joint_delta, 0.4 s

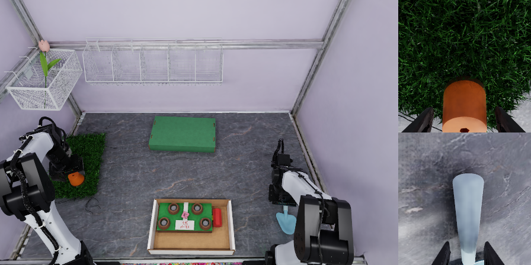R joints -8 83 43 -43 19 5, 232 -392 23, 6 -33 -94, -26 -92 31, 36. L joints 23 112 86 -63 0 0, 337 445 53, 0 0 -100, 39 -92 0, 67. Camera -128 -54 864, 65 -1 -76, -1 -100 0

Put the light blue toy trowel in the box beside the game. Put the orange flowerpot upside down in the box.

R500502498505500500489 L499501505491500504501
